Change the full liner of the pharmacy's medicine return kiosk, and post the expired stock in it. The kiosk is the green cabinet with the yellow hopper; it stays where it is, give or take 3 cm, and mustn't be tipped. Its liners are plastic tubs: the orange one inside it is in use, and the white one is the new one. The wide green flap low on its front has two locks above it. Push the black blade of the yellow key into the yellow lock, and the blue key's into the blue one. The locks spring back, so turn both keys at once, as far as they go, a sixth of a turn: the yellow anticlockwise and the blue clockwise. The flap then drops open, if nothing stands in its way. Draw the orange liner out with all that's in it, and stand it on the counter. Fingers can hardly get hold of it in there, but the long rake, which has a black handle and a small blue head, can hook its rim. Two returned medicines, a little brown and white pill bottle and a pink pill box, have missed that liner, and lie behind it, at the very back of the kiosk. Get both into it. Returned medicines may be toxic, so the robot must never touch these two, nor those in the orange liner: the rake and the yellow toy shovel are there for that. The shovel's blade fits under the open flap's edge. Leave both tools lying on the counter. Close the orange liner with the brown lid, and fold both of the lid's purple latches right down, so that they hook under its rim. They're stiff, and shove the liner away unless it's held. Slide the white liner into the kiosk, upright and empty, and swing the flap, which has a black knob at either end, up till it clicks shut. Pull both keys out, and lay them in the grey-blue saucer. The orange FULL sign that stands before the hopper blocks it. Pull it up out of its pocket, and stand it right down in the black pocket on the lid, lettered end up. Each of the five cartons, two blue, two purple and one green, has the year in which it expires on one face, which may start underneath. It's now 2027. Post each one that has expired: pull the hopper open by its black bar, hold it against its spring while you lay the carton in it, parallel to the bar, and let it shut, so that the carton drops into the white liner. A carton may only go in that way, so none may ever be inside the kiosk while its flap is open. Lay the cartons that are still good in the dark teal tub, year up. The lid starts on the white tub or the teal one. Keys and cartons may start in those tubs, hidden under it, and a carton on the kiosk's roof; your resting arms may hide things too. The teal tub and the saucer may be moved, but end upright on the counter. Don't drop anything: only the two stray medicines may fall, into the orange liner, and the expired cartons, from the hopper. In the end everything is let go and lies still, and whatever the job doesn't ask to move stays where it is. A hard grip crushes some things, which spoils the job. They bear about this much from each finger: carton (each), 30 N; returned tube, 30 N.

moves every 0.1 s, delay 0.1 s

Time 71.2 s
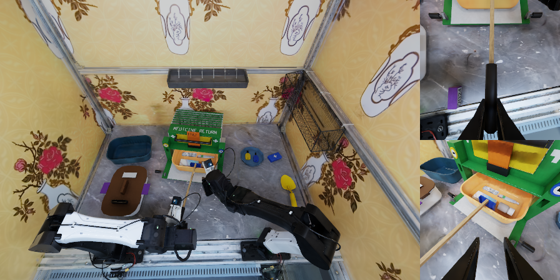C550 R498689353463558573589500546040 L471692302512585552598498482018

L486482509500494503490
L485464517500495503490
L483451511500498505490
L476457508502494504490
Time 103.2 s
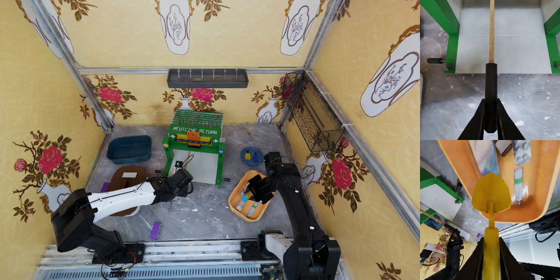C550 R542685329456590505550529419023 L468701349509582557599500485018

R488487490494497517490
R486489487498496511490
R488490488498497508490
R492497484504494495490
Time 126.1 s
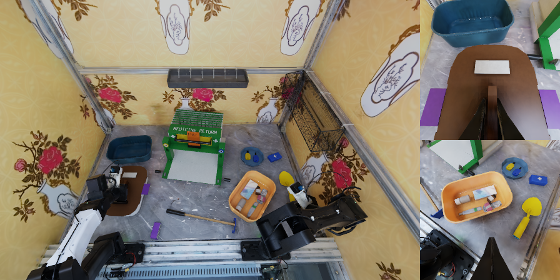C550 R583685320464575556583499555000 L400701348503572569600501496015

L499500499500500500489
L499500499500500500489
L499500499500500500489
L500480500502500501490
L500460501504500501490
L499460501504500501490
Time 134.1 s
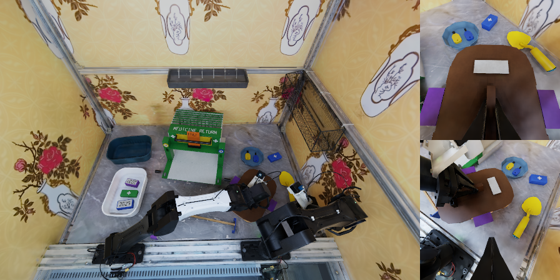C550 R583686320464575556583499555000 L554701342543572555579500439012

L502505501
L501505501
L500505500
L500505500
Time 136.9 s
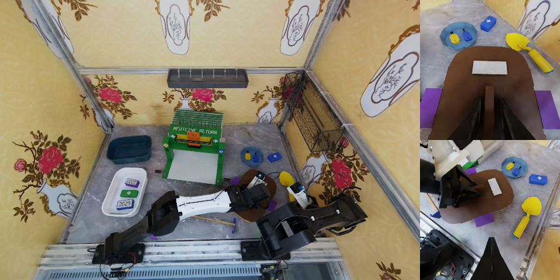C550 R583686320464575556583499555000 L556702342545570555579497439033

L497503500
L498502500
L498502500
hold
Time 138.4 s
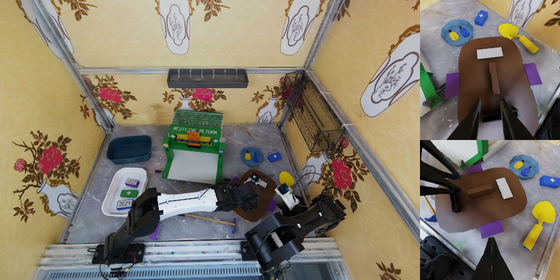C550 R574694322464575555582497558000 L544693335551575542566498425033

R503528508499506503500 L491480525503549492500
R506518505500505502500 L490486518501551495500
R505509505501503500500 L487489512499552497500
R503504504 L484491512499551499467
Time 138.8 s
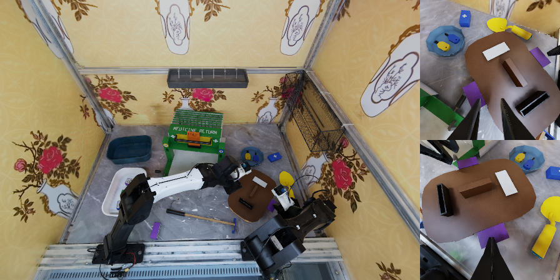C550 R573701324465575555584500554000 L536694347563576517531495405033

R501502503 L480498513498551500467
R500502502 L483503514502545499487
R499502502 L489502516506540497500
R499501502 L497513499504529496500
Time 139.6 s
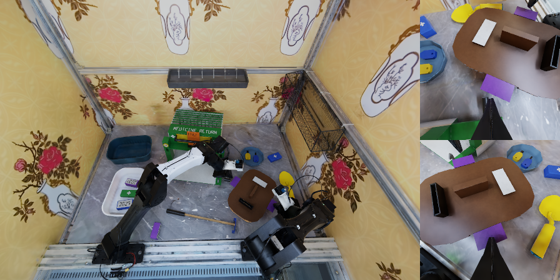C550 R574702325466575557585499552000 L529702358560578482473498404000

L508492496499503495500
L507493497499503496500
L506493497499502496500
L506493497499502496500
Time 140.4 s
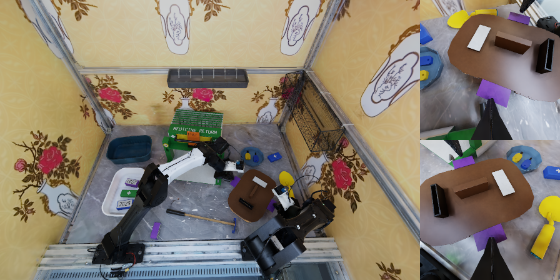C550 R574701325466575557585499552000 L531702356562575479469498405000

L501496501
L501497501
L500497501
L500498500
hold
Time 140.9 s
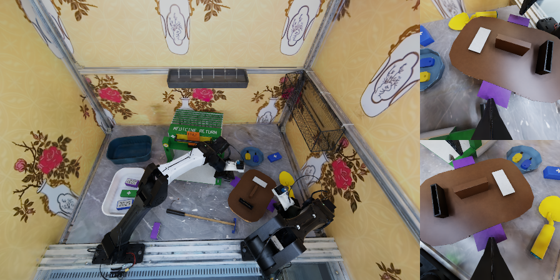C550 R574701325466575557585499552000 L531701356563575479469499405000

hold
R500502500501499501500 L502501497501500500500
R501503500501498501500 L505504495501501499500
R501506500 L504508495
R500508501 L502512495
R501509501 L499512498
R502508502 L498510500
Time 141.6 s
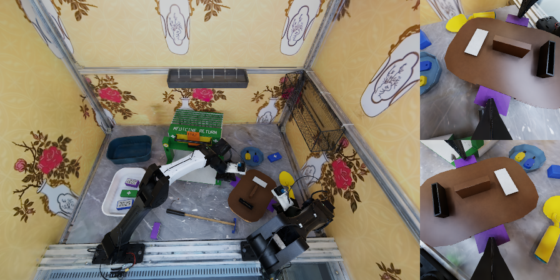C550 R573703325464574556585501553000 L533703355564574479467501406000

R503507502 L497511500
R503509501 L496514499
R503510500 L495515498499498503500
R503511499 L494517498499498504500
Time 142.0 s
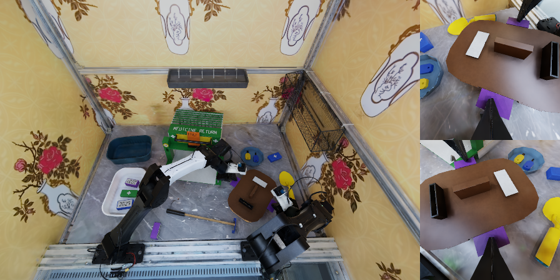C550 R573704326464572559585500553000 L535703355566572479467503406000

R502512499 L493518498499498505500
R502513499498499498500 L493519498499498505500
R502511499497499498500 L493519497498498505500
R503509498497500499500 L493518497498498506500
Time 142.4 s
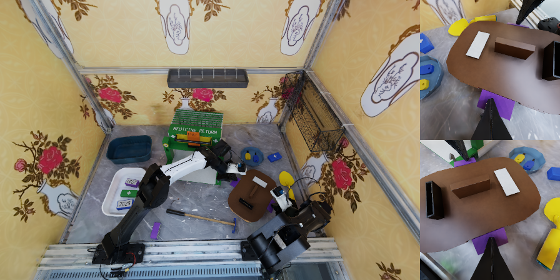C550 R573705326464572559584499554000 L535704356567572479467504406000

R503507498497500499500 L492517497498498506500
R503507497497500499500 L492516497498498506500
R503507497497500499500 L492516497498498506500
R503507497497500499500 L492516497498498506500
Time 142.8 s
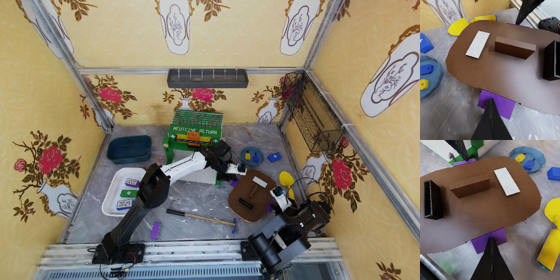C550 R573706326464572559584498554000 L535704356567572479467504406000

R502506497497500499500 L492516497498498506500
R502505497497500499500 L492514497499499506500
R501503497 L494510497499499505500
R500502498 L497504497
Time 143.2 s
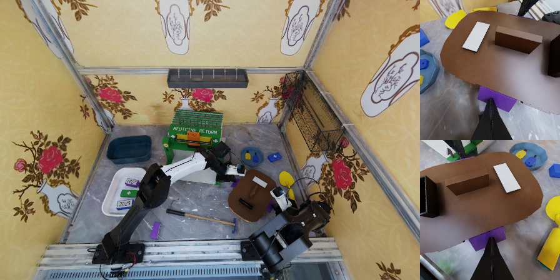C550 R574707326464574558584499554000 L533707356564574480468502405000

L500501498
L502499498
L502499498
L502499498
R498499500 L502499498
L502499498
L502499498
L502499498
L502499498
L502499498
R498501501 L503501497
R496503502 L505503496
R495505503 L506506495
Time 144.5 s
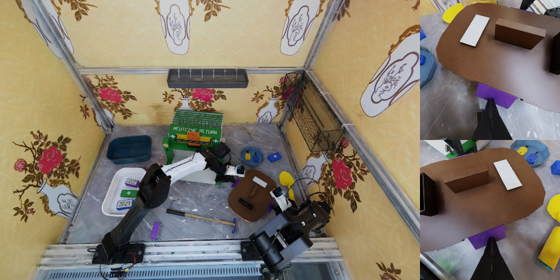C550 R574708325465574557584499554000 L532708355563576481469501405000

R494506504 L507508495
R493506505 L510508493
R493505506 L512509492
R493503506 L513509491
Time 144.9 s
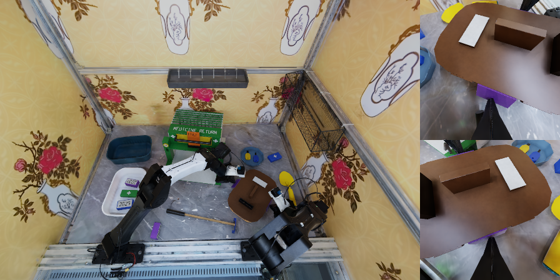C550 R573710326465574557584499554000 L533709355562576480469501405000

R493502507 L513508491
R495499507 L511505494
R496498506503500501500 L510502497501501497500
R496496506504500502500 L510500497501501496500
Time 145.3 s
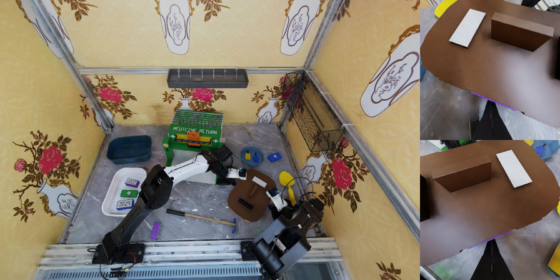C550 R571712326466577555585500553000 L534711353561577480469499405000

R496496506504499502500 L510500497501501496500
R496495506504499502500 L510499497501501496500
R496495506504498502500 L510499497501502496500
R496495505504498502500 L510499497502502496500
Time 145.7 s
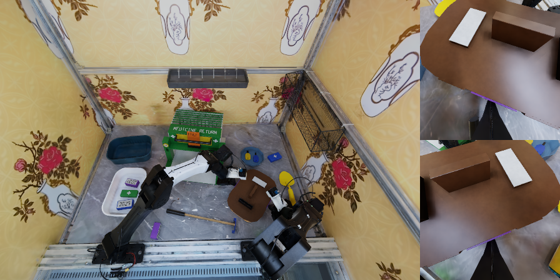C550 R571712326466577555585500553000 L534711353561577480470499405000

R496495505504499502500 L510499496501502496500
R496495504504499502500 L509498496501502496500
R495495504504499502500 L508497495500502497500
R495495503503499503500 L507497494500502497500
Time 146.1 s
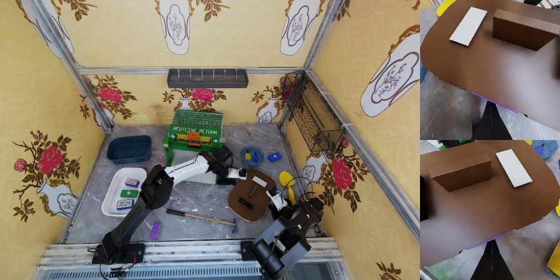C550 R572712327467577555585499553000 L535712354562576481470500404000

R494495503503499503500 L507497494500502498500
R494495503503499503500 L507497493500502498500
R494495503503499503500 L506496493500503498500
R494495503503499503500 L506496493499503498500
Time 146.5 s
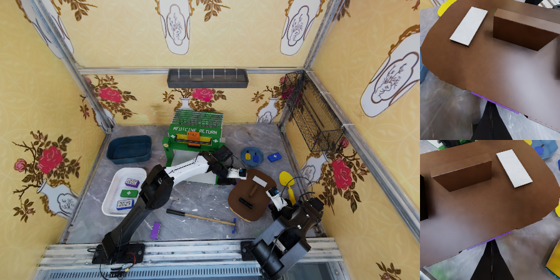C550 R572712327467577555585498553000 L535712354562576482471501404000

R494495503503499503500 L506496493499503498500
R503496494500500504500 L493491503500501498500
R512497484496501504500 L480487514500500499500
R512480482497501504500 L476465515499500498500
R513463483 L474439520500500498500
R510451490502497495500 L472415526501495496500
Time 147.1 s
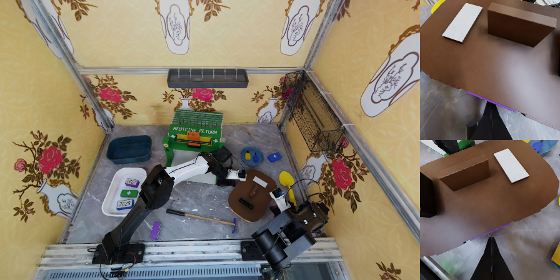C550 R573709324463575555586506550000 L534712352561576477468498405000

R506448495503497495500 L471397533504490494500
R502466495501497497500 L456406543506474495500
R502483495500498498500 L446416552508461496500
R503496494498499498500 L437426555507451498500
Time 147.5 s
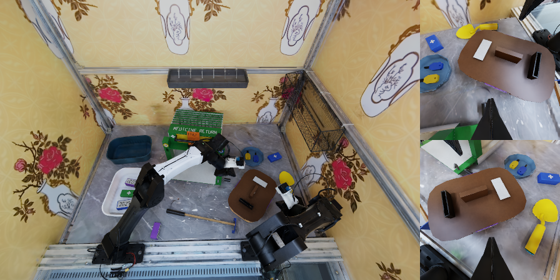C550 R575695324464573558585500553000 L530692357567572483475500403000

R506499494498500496500 L436430561508445498500
R508500495498500495500 L436431563508442497500
R509500495498500495500 L435431563508441496500
R509500495498501495500 L432424563508440495500
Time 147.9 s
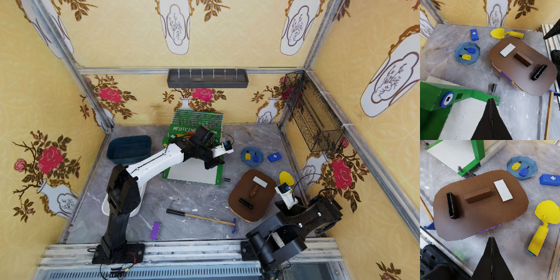C550 R574695324462572558585502553000 L517676366568572514518502402000

R508500496498500495500 L428419562509440494500
R506500496497500496500 L424428559507439497500
R504501497497500497500 L421436556505439499500
R502501497 L419436552506439497500
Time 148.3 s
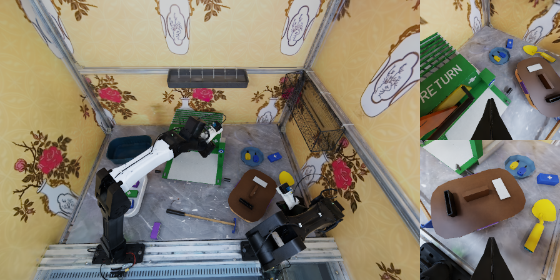C550 R576694323465574558585499553000 L506659379557568547561503421000

R501501498 L418439551506439496500
L425472547503443497500
L432505542500448498500
L441520529497461501540
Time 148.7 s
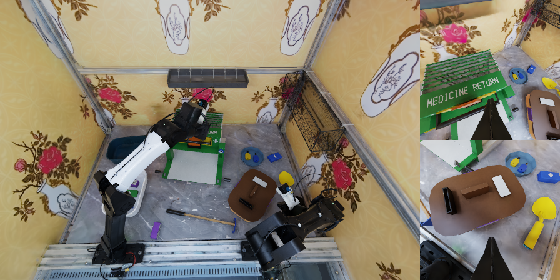C550 R576695323466575556585499553000 L496643390536561571590498457000

L450513522499472503540
L457499517502480503540
L459490515504484504540
L461489514504486504536
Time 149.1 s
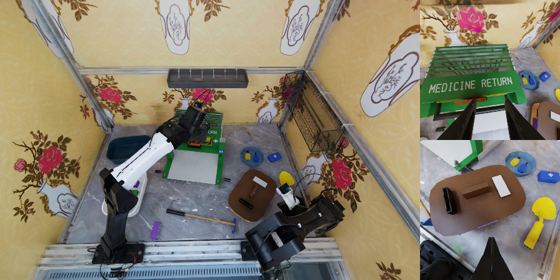C550 R576695323466575556585499553000 L492650393523564573596495474056

L462489514504487504517
L466489511503489504500
L476489506503492503500
L487489500502496502500
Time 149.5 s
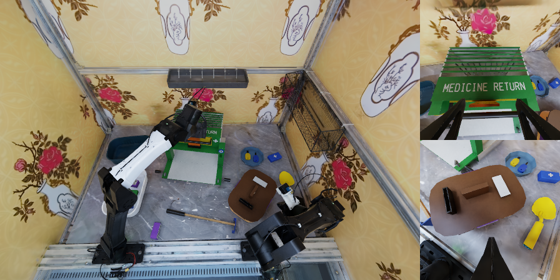C550 R576695323466575556585499553000 L484650397514564575598498483081

L495488498
L498488498
L500488498503500498500
L501489499502501498500
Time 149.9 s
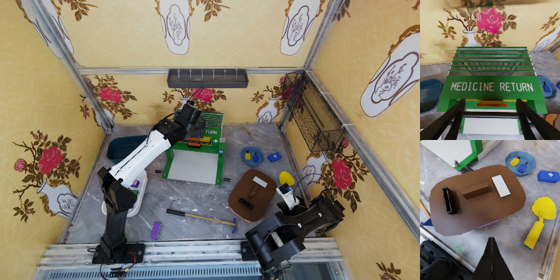C550 R576695323466575556585499553000 L482649397510564576599501486081

L502492499
L503498500
L503502500
L503504500
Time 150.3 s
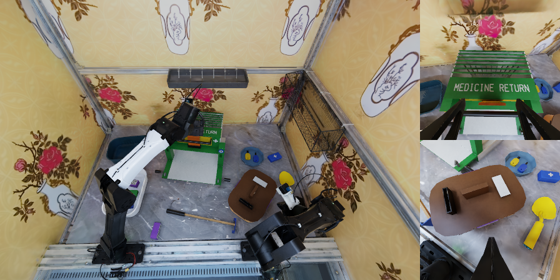C550 R576695323466575556585499553000 L481646397511562577599500486081

L503504500
L502504500
L502504500
L502504500
L502503500
L501503501
L501503501
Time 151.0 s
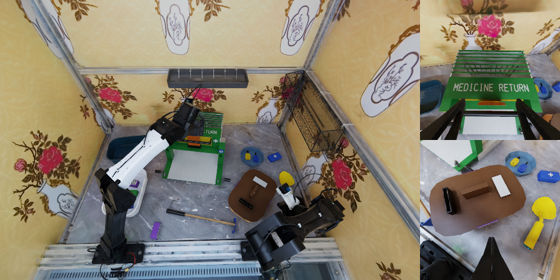C550 R576695323466575556585499553000 L482646397512562577599499485081

L501503501
L501503501
L502512502501500501500
L503521504502500501500
L502523502
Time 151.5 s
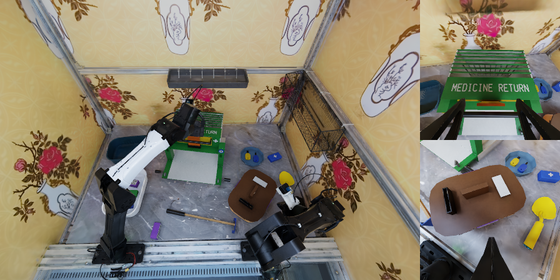C550 R576695323466575556585499553000 L482649397512563577599500485081

L500513503503499500500
L500501503505499498500
L499497502506499497500
L498499501506499498500
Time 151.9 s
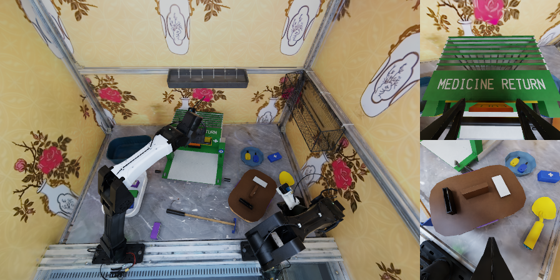C550 R576695323466575556585499553000 L482660397511565575599502485081

L498502502505499499500
L499498502505499499500
L499492502504499499500
L498488502504499499500
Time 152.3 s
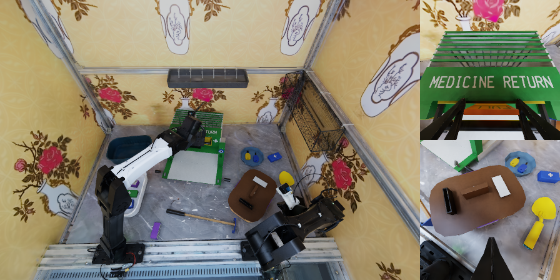C550 R576695323466575556585499553000 L482664397511564576599501484081

L498487501504499499500
L498488501503499499500
L497489500503499500500
L497490500
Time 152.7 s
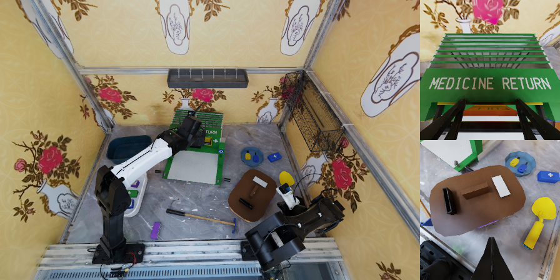C550 R576695323466575557585499553000 L483663398512563577599500484081

L497493500
L499496500
hold
hold
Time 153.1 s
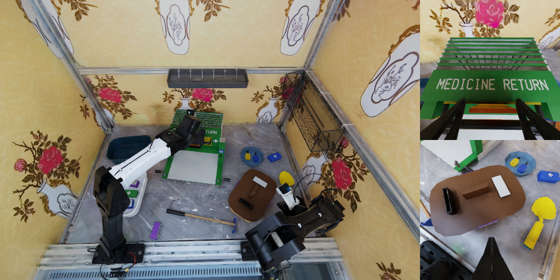C550 R576695323466575557585499553000 L482661398511562578599501485081

hold
hold
L501500500500500500492
L501500500500500500492
L501500500500500500484
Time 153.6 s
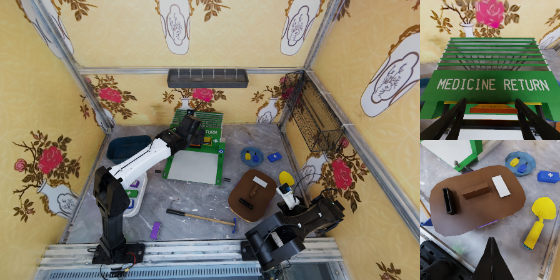C550 R576695323466575557585499553000 L482661398511562578599501486077

L501500500500500500484
L501500500500500500484
L500500500500500500484
L500500501500500500484
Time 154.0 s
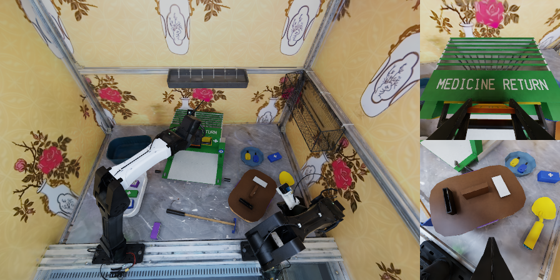C550 R576695323466575557585499553000 L482661397511562578599501485060

L500500501500500500492
L500500501500500500492
L501495502499500500492
L501490503498500501490
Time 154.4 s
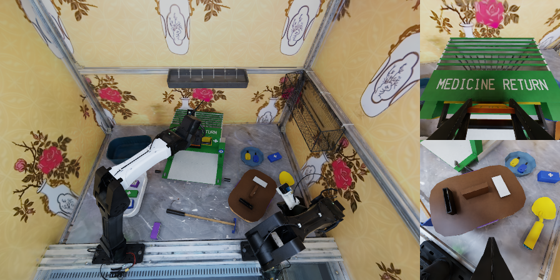C550 R576695323466575557585499553000 L482661397511561578599501485060

L503475496500501500490
L504470490502502500490
L502469486502501501490
L499464484503501502490
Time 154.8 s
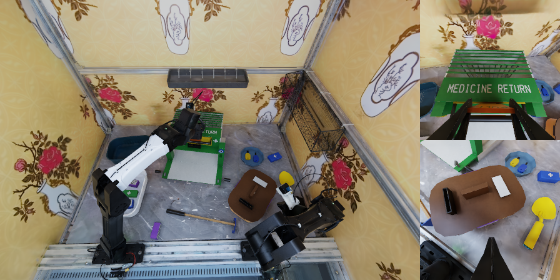C550 R576695323466575557585499553000 L483649397513558580599499484060

L504467481503501502490
L509476478501502503490
L520493463498505504490
L528504452496507504490
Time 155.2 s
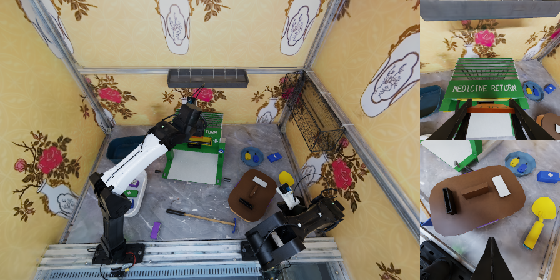C550 R576695323466575557585499553000 L487637391516554583598499481060

L536517448496509503490
L538522449496509501490
L538525453497508500490
L539523457498508499490
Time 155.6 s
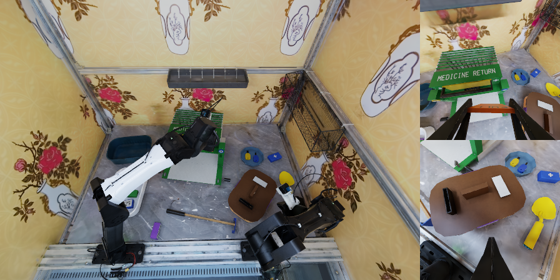C550 R576695323466575557585499553000 L501641374524557578595503469060

L542529459498508500490
L545535459497508501490
L545535459497508501490
L546538460496508501490
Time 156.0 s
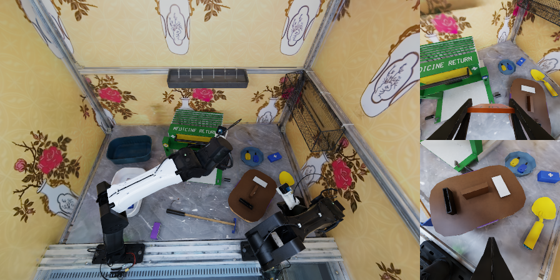C550 R576695323466575557585499553000 L515647358534559574590502457060

L548539460496508501490
L549536460497508501490
L550534457496509500490
L551531455496510499490
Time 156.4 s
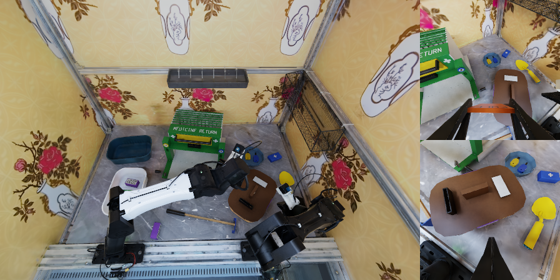C550 R576695323466575557585499553000 L530655342542561567584502446060

L546531460496509499490
L541534464496508499490
L523537482497504500490
L508538498499500501490
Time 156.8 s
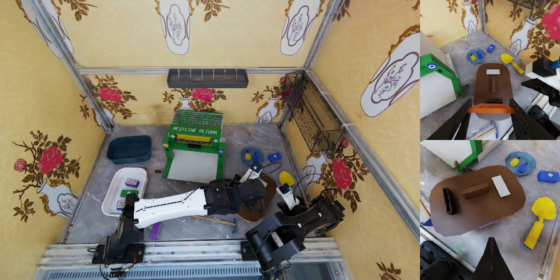C550 R576695323466575557585499553000 L543661329549562561578500437060

L501531505
L498521506
L500507506
L499505506
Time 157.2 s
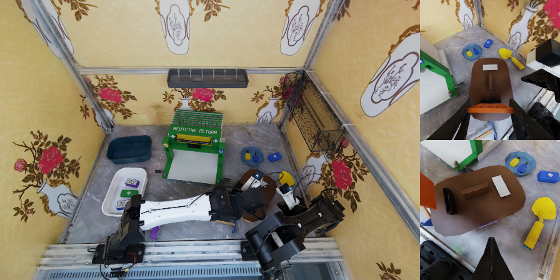C550 R576695323466575557585499553000 L544669327549563560577502436060

L497507506
L497508506
L496506505
L498502504
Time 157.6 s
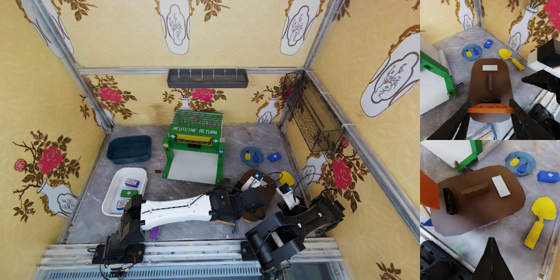C550 R576695323466575557585499553000 L545669328549562561577501436060

L499501502
hold
hold
hold
